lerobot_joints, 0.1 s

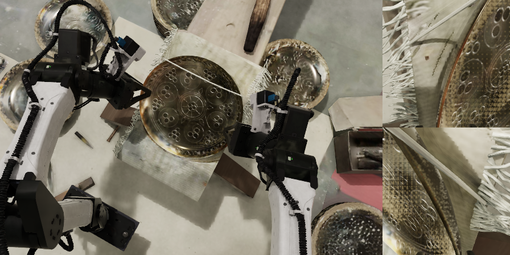R joints 16 95 71 -43 -32 5, 338 -12 303, 18 60 -78, 36 -78 -51, 31. L joints 25 87 64 -51 44 28, 328 226 313, 47 -54 -69, -29 -84 46, 33. Camera 155 2 1039, 20 10 -98, 47 -88 0
{"right_j1.pos": 15.7, "right_j2.pos": 94.5, "right_j3.pos": 71.3, "right_j4.pos": -43.3, "right_j5.pos": -31.8, "right_j6.pos": 4.8, "right_grip.pos": 33, "left_j1.pos": 25.4, "left_j2.pos": 87.2, "left_j3.pos": 63.7, "left_j4.pos": -50.9, "left_j5.pos": 44.1, "left_j6.pos": 28.3, "left_grip.pos": 35}

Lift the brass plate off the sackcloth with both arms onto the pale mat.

{"right_j1.pos": 15.8, "right_j2.pos": 94.3, "right_j3.pos": 70.6, "right_j4.pos": -40.8, "right_j5.pos": -30.1, "right_j6.pos": 6.6, "right_grip.pos": 32, "left_j1.pos": 24.3, "left_j2.pos": 88.0, "left_j3.pos": 63.5, "left_j4.pos": -47.8, "left_j5.pos": 41.8, "left_j6.pos": 26.9, "left_grip.pos": 34}
